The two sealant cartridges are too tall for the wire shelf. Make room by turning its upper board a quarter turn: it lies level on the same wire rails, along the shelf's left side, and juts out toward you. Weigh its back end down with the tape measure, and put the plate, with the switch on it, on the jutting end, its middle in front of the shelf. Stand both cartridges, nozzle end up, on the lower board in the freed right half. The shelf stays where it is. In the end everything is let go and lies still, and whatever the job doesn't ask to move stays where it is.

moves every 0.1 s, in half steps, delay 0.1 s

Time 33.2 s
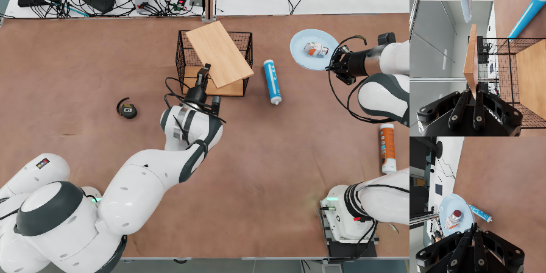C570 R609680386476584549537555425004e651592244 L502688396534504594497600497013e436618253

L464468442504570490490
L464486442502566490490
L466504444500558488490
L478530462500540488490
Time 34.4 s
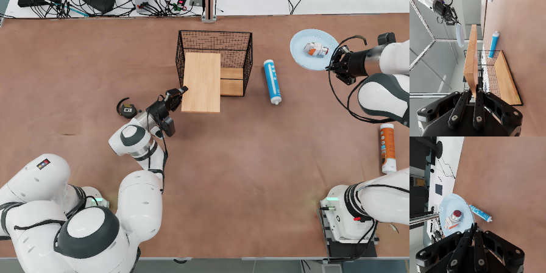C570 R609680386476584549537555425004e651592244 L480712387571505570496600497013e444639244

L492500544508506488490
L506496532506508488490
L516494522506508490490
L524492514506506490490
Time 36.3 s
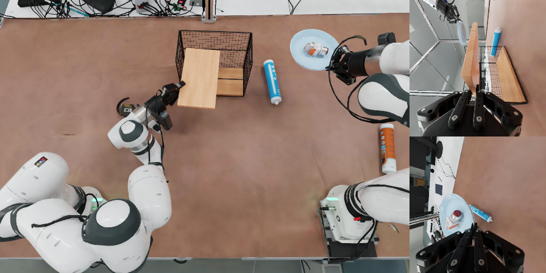C570 R609680386476584549537555425004e651592244 L478713394573500568500600500013e450650249

L488500520500494500490
L490502522500494500490
L494504524
L498508520
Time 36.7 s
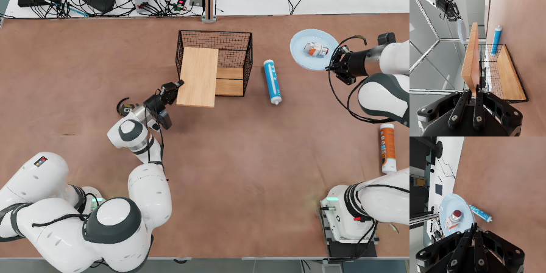C570 R609680386476584549537555425004e651592244 L476713396572499569500600500013e450650250

L502514516
L502520512
L502524508
L502520506
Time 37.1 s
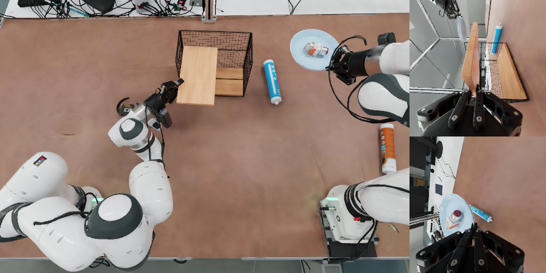C570 R609680386476584549537555425004e651592244 L476714397571499570501600500013e451650252

L502514504
L502510504
L502510504
L502510504
L502510504
L502510506
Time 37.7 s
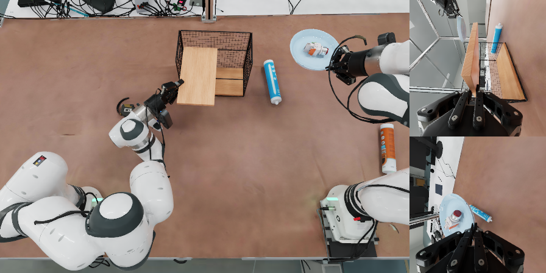C570 R609680386476584549537555425004e651592244 L476715397571499570502600500013e451651252

L500508506
L500506506
L498506504
L498506504
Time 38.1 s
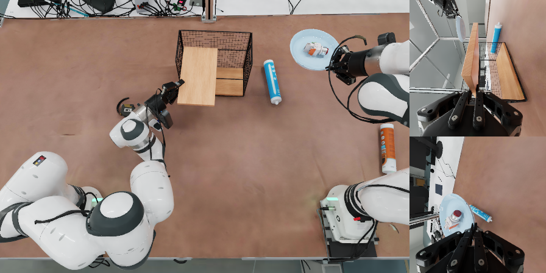C570 R609680386476584549537555425004e651592244 L477716398571499570501600500013e451651253

L498506502
L500506502
L500504500
L500504500
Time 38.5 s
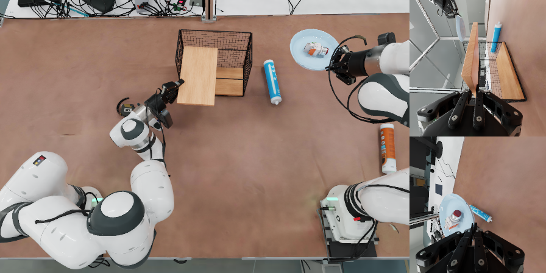C570 R609680386476584549537555425004e651592244 L476716398571499571501600501013e451651253

L500504498
L500504498
L500504498498500502537
L500504498498500502537
L500504498498500502537
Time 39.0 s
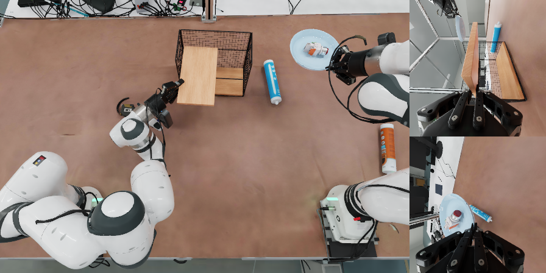C570 R609680386476584549537555425004e651592244 L476716398571499571501600501018e452652253

L500504498498500502527
L500502498498500500514
hold
L502502496
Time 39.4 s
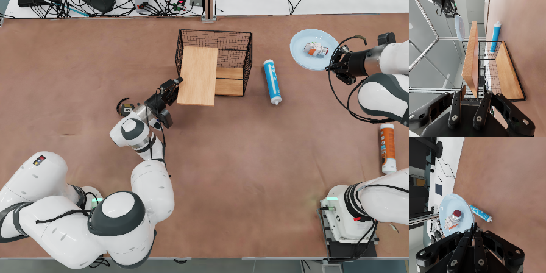C570 R609680386476584549537555425004e651592244 L476716399571499571500600501050e452652253

L502502496
L502502496
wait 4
L486498482
L470498466
L450498448
L434494430
L424488420502496500500
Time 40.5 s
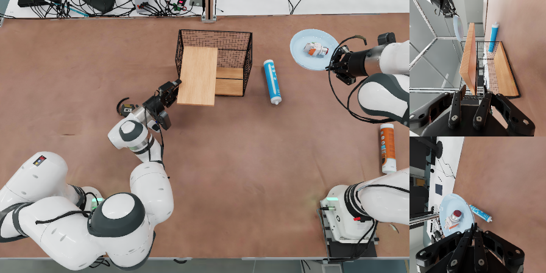C570 R609680386476584549537555425004e651592244 L473718396571502571499600499050e451652251

L420484416506488500500
L426484426512472504500
L432490440514458508500
L442496452514446512500
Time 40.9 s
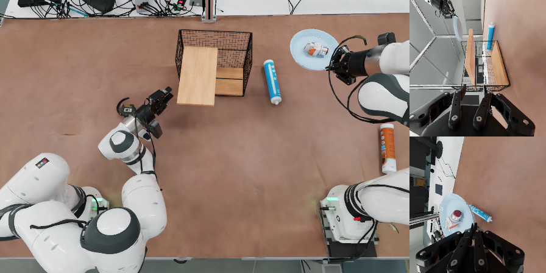C570 R609680386476584549537555425004e651592244 L463719388565502576495600502050e447651243

L446500460510442514500
L446504468502440516500
L444506476496440516500
L444506484486440514500
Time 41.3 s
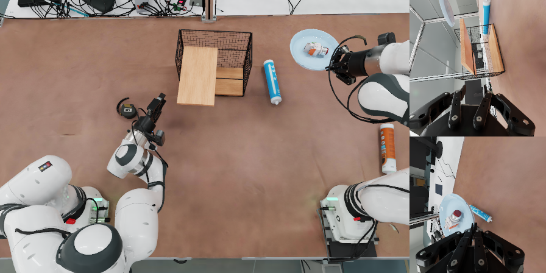C570 R609680386476584549537555425004e651592244 L456720383543502590486599505050e440642235

L444508488480442514500e466394532
L446510490472446514539
L448512490466448514539
L450512490460454512539
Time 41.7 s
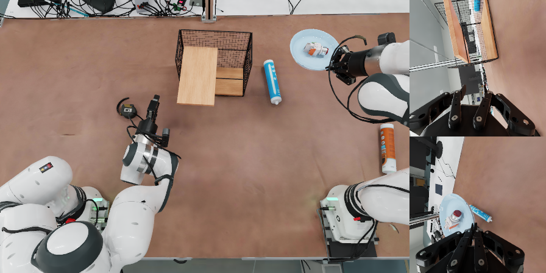C570 R609680386476584549537555425004e651592244 L448722382516512598478597492056e436632236

L452514490456458512527
L458514490454464508514
L462514492456470506500
L464516494458474504500
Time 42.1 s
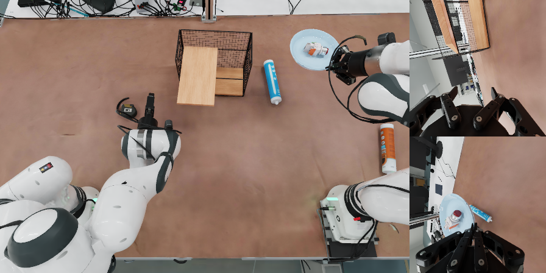C570 R609680386476584549537555425004e651592244 L442723381495531595476592469089e433621242

L464518496458474504500
L464520496460476504500
L464518496460480504500
L462520494460482502500
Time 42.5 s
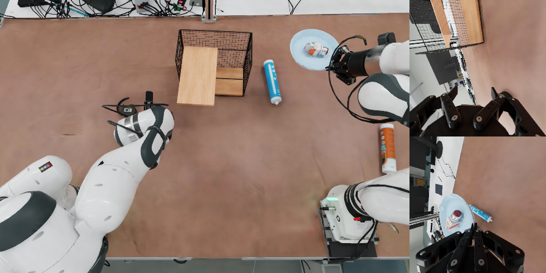C570 R609680386476584549537555425004e651592244 L439723382484546587478585452089e430613249

L462522490460482502500
L460524488456480500500
L458524488452480500500
L456524488450480500500
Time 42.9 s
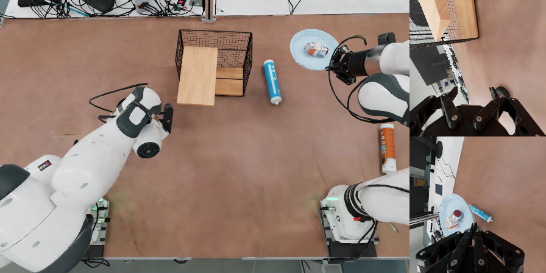C570 R609680386476584549537555425004e651592244 L436724383477558578481576438089e423603260

L454526484446480498500
L454526484442480496500
L458526484438480494500
L462522486440484492500
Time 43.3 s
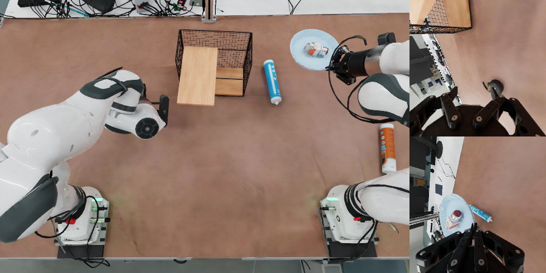C570 R609680386476584549537555425004e651592244 L429726383469572563486562422089e409592275

L466520488442486490500
L468518486444488488500
L470514486446490488500
L464510490448496482500
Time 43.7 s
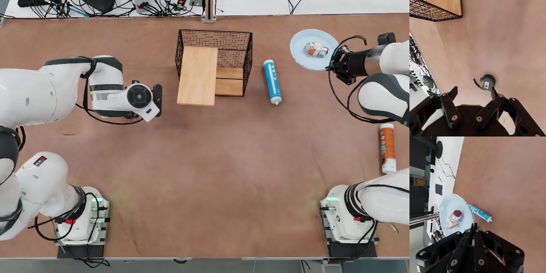C570 R609680386476584549537555425004e651592244 L422728383468586539495540408089e394588290

L456508492448500478500
L456508488450504472500e388500550
L460510484454506466500e358506558
L468510482458508462500
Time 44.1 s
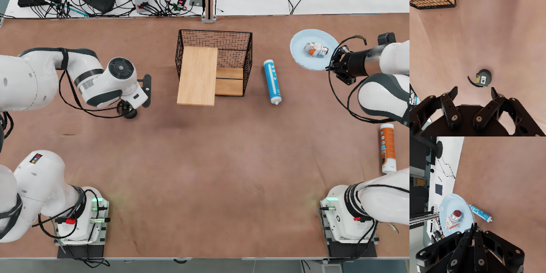C570 R609680386476584549537555425004e651592244 L414729384475595520498520402089e384587296

L476510478460510456500
L482512476462518444500
L484512476466524434500
L492512476472528428500
